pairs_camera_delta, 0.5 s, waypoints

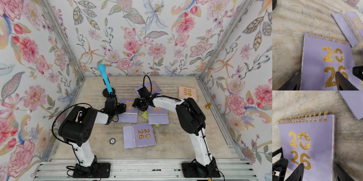R 0 127 894, -48 33 81, 85 41 33, 52. L -111 125 895, 37 -16 92, 89 -21 -40, 60. Camera 798, 0 -64 -77

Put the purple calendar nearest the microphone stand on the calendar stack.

R: position x=-10 y=-16 z=-17 rotation rx=+2.1 ry=-6.2 rz=+0.8 grip=-1 | L: position x=+37 y=+1 z=-6 rotation rx=-1.3 ry=+6.3 rz=+1.2 grip=-1
